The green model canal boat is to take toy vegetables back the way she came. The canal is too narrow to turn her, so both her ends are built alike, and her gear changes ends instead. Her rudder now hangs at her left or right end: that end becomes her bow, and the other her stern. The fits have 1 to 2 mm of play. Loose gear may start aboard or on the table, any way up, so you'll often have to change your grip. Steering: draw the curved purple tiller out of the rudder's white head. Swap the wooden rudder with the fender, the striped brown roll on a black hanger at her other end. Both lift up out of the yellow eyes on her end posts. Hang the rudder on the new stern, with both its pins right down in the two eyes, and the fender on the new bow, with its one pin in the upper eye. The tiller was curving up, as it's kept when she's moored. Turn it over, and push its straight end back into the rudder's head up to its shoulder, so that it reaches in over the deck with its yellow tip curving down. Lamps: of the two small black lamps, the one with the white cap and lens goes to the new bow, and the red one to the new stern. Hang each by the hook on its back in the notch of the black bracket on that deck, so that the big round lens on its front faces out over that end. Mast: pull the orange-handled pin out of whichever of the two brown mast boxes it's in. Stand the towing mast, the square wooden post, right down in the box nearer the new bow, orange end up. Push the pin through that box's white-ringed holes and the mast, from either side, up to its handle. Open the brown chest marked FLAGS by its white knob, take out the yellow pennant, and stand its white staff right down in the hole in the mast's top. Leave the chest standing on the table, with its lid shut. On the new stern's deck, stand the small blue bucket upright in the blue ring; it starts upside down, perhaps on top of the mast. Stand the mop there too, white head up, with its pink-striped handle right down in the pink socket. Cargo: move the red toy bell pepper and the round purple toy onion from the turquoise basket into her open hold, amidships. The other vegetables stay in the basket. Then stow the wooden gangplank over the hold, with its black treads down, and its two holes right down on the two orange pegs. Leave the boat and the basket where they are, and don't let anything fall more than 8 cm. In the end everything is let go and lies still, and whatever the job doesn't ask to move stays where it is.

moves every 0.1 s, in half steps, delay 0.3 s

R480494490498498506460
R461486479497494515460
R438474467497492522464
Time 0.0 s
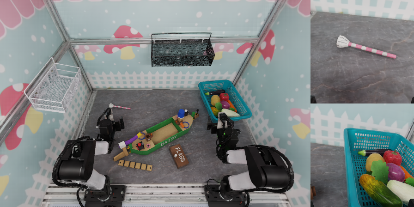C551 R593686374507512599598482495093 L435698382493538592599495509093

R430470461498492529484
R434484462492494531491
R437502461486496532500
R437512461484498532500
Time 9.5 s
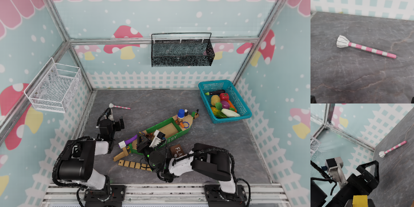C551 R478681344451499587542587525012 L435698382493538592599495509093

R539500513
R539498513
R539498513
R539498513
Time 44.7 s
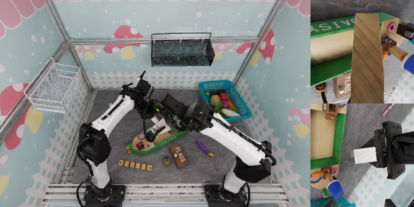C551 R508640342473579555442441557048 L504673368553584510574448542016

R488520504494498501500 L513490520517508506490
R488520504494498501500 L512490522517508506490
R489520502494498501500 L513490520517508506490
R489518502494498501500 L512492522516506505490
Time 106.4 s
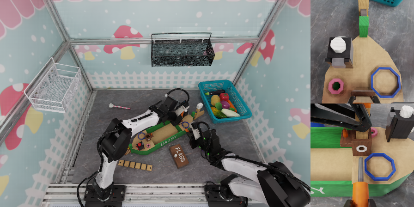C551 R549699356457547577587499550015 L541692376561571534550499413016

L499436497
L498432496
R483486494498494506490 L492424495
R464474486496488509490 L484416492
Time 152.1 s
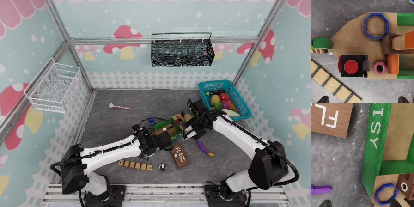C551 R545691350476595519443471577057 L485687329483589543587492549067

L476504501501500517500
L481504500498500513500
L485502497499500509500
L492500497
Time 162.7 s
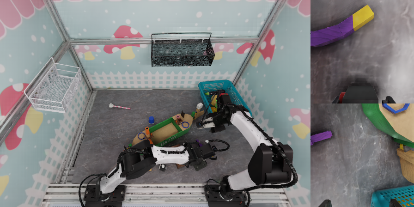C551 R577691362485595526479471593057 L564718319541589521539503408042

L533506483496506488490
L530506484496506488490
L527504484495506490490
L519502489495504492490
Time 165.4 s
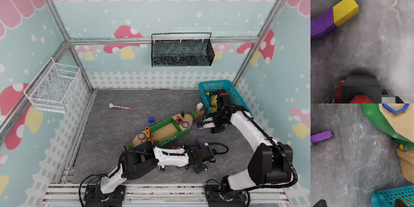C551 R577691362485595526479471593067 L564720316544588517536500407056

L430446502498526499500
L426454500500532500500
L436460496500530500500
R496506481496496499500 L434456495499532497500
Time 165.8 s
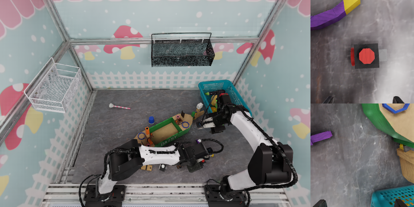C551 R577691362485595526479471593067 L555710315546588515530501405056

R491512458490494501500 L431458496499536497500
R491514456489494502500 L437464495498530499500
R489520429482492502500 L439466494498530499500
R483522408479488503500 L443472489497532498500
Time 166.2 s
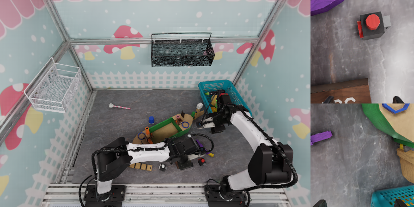C551 R577691362485595526479471593067 L544707315546588510517502402056

R481524397476486504500 L435478486497532498500
R478526390475484505500 L435478486497530498500
R478528388473484504500 L436476485498530496500
R479528393473486504500 L444476483496530495500
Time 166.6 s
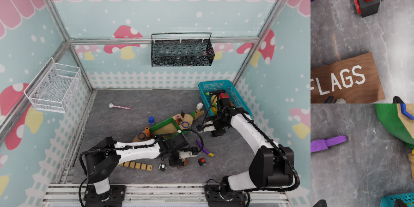C551 R576694353483597520476476594067 L533705316545589504503503400056

R481526390473484504500 L441482481496530495500
R482526388471486505500 L437486480495532497500
R487522406476488504500 L451488480495526497500
R485522409476488504500 L447488480495528497500
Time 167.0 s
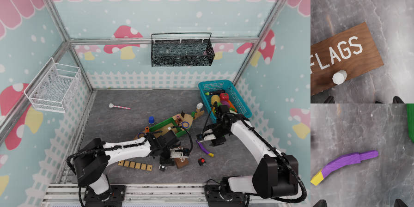C551 R573697342481597511472484594067 L524704316545589500493503400057

R487522413476488504500 L445490478494530494500
R489520421477490502500 L449490479493526496500
R492518428479492503500 L455488481493524496500
R492518435482494502500 L462488478493524496500
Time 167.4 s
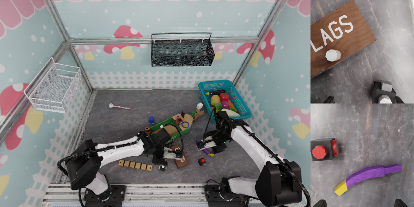C551 R571700332479598503467490594067 L515704315545589495481504402057

R493520438482494502500 L460492477493522496500
R494516446484494502500 L471490479493516496500
R494516453486496500500 L478492479492516495500
R496518459487496501500 L481494478492514495500
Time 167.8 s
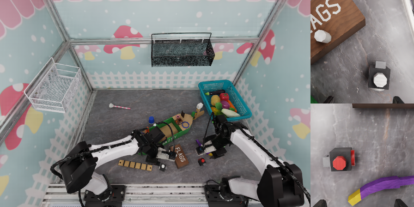C551 R570702326478597497464495593067 L507705315544590491471504404057

R495522461488496500500 L477496480492512495500
R496520466490498501500 L481494481491510496500
R495514471490498501500 L491494480492508495500
R498510475493500500500 L500498481492506495500
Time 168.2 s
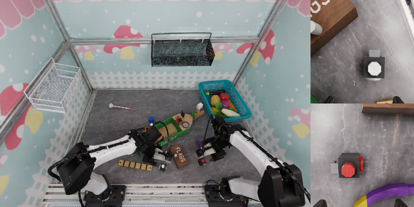C551 R569704323478597494463497593067 L504706314543590489466504406057

R498508475493500500500 L504502479492506495500
R499508473491500499500 L505496484492504495500
R499508473490500501500 L507494486493504493500
R499506476493500500500 L507494486492502495500
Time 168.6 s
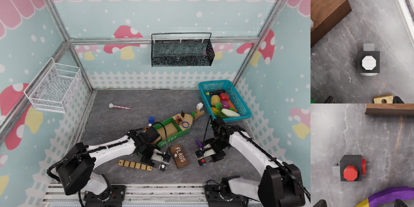C551 R569705323478597494462497592067 L503708313542590487464504407057

R500504481493500500500 L506494487492502495500
R500500486 L505494484492502495500
R501500491 L504494486492502495500
R502500494 L504494486493502496500
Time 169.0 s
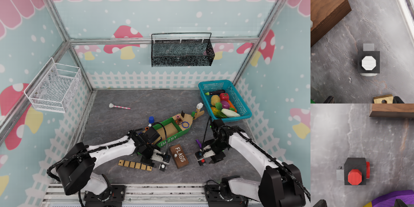C551 R569706321477597492462499592067 L503708314542590488464504407057

L504494491495502497500
L502496494
L499496497
hold
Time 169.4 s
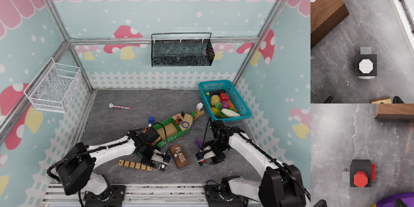C551 R569706320478597490462501592067 L504707312544589485463503407057

hold
hold
R494522498502502501500
R491538496
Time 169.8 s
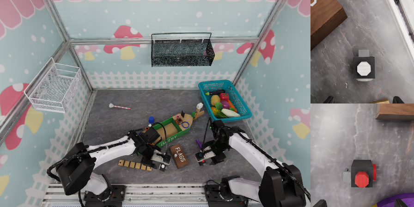C551 R569706319478597490462501592067 L504707312544588484463502407057

R488544497
R486540507505502503500
R486534515507502504500
R487532513507502504500 L501498503
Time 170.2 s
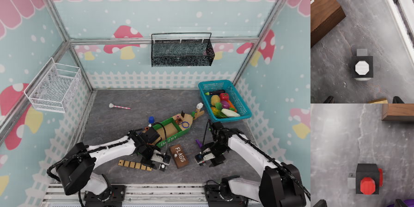C551 R568710317478597487462503592067 L504707311544588483463501407057

R489522514506502502500 L501498503
R489518514506502502500 L501498503
R490518512506502502500 L501498503
R492520509
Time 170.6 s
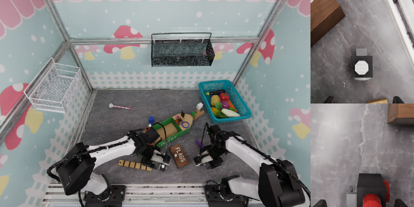C551 R567714316477597487462503592067 L503707311544588483463501407057

R492522509
R491520511
R492516509
R493510510
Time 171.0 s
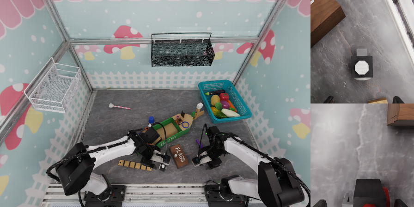C551 R566717317477597488462502593067 L503707311544588484462501407057

R493506510
R495504508
R496504507
R496504507
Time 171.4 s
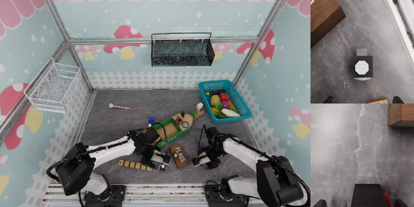C551 R566718317477597489463502593067 L503707311544588484462502407057

R497502505
R498502503
hold
hold
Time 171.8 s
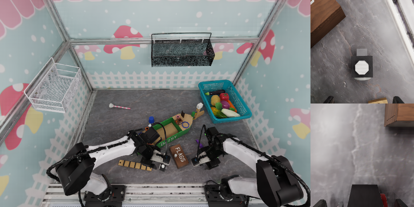C551 R566719317476597490463501593067 L503707311544588484462502407057

R500500500500500500460
R500500500500500500460
R500500500500500500460
R500500500500500500460
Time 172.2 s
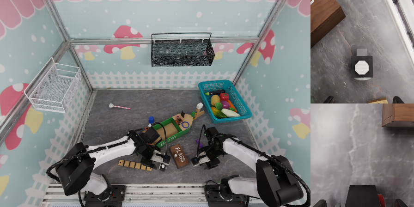C551 R565719318476597490463500593057 L503707311544588484462502407057

R500500500500500500460
R500500500500500500460
hold
hold
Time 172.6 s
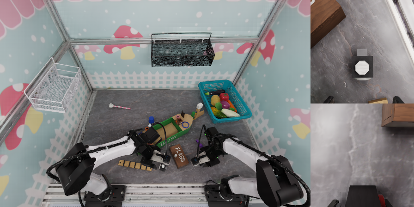C551 R565719318476597491463500593042 L504707311544588484462502407057

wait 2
R500484500
R502470501
R499448516500508500490
R494428534502516501490
R490424563503532499490
R491428573500542500490
R491436580497552498490
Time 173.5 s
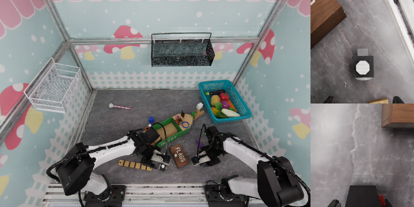C551 R565714320476597491465500594042 L504707312544588484462502407057

R491440583497556498490
R491442583497556498490
R494444582498556499490
R501458565498546499490
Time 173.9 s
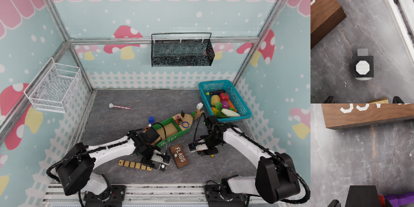C551 R562705331474597497481498598042 L504707312544588484462502407057

R501458565499544497490
R502454570499546497490
R501456568501540496490
R501454572503542495490
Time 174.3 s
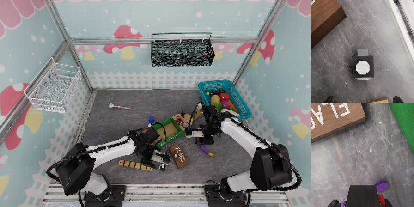C551 R559699342473596501504500600042 L504707312544588484462502407057

R504452572502546494490
R505456565503540495490
R504454572503542495490
R502454573502546497490
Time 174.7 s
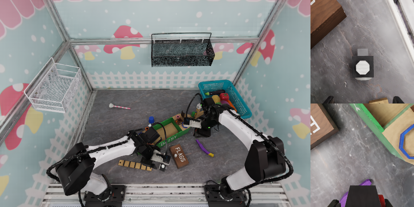C551 R558692353474596506526501597042 L504707312544588484462502407057

R502460566502540497490
R502460570505542496490
R500460574503546495490
R501464565505538496490
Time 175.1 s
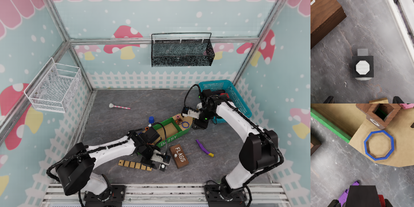C551 R556687364475596510544502590042 L504707312544588484462502407057

R499470568505540496490
R499476568505544496490
R495480580507546497490
R494486582507548497490
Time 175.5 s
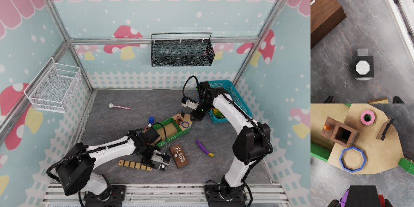C551 R555684372478597513558502581042 L504707312544588484462502407057

R497496574507544497490
R497502570508542495490
R497510560508536495490
R496510554509530497490
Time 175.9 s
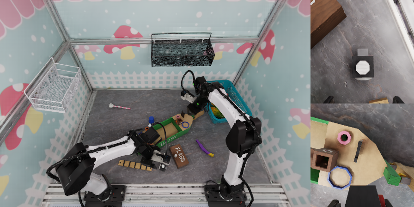C551 R553684382481597516573503568042 L504707312544588484462502407057

R498504547511524498490
R497500541516516498490
R496494536517510499490
R494496532517508499490
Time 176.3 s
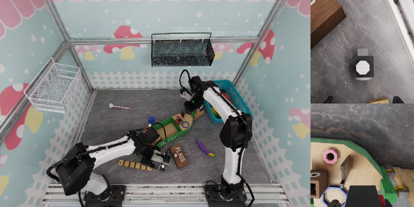C551 R552689387486598515584504554042 L504707312544588484462502407057

R496502524514506497490
R497502522514504497490
R497500522514504497490
R497498522514502497490
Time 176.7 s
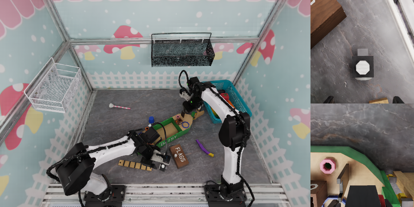C551 R551692389486597517586503551042 L504707312544588484462502407057

R497498522514502497490
R497498522514502497490
R497498522514502497490
R497498522513502499490
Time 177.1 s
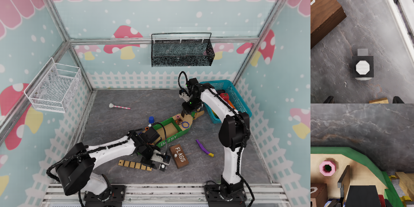C551 R550692388486597518586503550042 L504707312544588484462502407057

R497498522511502498490
R497498522511500498490
R497498522511500498490
R497498522511500498490
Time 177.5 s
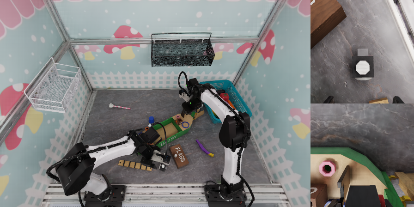C551 R550692388486597519587503550042 L504707312544588484462502407057

R497498522511500498490
R496498521510500499490
R497498522510500499490
R496498521510500499490
R497498522510500499490
R500498512506500499490
R499496502500500500490
R500484500
R500470500
R502456501
R503442502
R506452502
R508470495
R510486492
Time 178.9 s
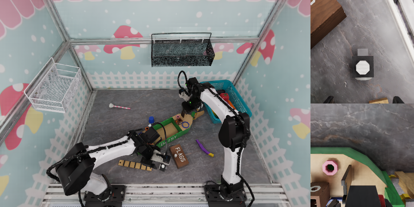C551 R550689389486597519586502551042 L504707312544588484462502407057

R508490495
R508488498
R507488500
R506488502
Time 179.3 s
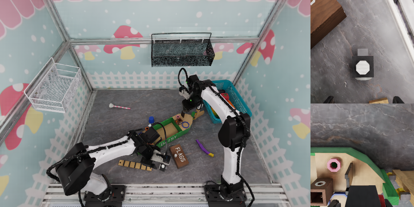C551 R550686389486597519586502550042 L504707312544588484462502407057

R505490503
R505494503
R504498501
R503500502
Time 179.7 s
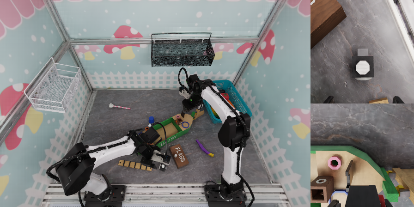C551 R550685388487597519586502550042 L504707312544588484462502407057

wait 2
R511506517504500501490
R516510527509500501490
R512510529510500499490
R506520523507500500490
R498528511
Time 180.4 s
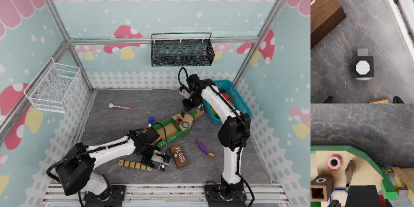C551 R550685389487597519587502550042 L504707312544588484462502407057

R494534506
R493532503503496499490
R494522506
R492520505
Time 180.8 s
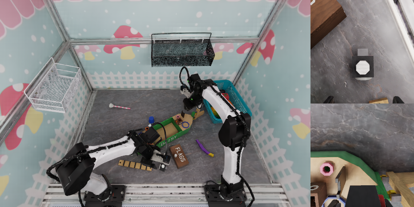C551 R552687391487597521587501549042 L504707312544588484462502407057

R491516503506498502490
R488518500
R489512498
R487500501506498502490
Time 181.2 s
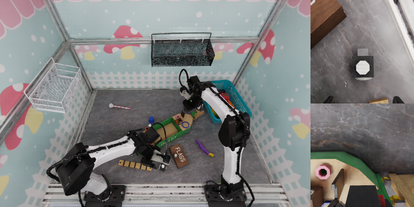C551 R552690391487597521587501549042 L504707312544588484462502407057

R489492502506498502490
R490492501506498502490
R488492500506498502490
R488492500506498502490
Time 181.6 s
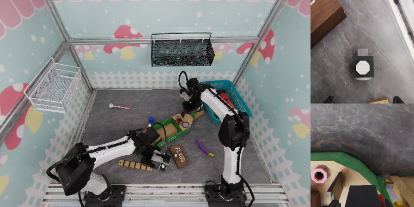C551 R552693391488597521587501549042 L504707312544588484462502407057

R491492499
R496490499
R495486497
R495486497
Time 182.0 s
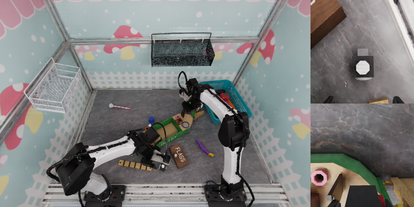C551 R551694392489597522587499549042 L504707312544588484462502407057

R497488498
R497496498
hold
hold
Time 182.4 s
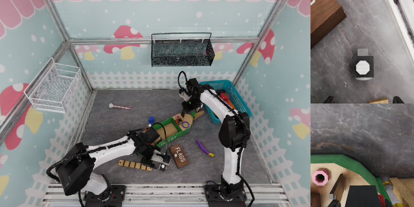C551 R551692391488596524587499549042 L504707312544588484462502407057

hold
hold
R498504499
R493506496497500501490
R490508493
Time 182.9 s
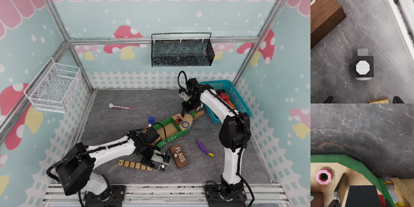C551 R550692391487596524587499550042 L504707312544588484462502407057

R486508493496498502490
R487508494
R493506496
R497508498
R497506498
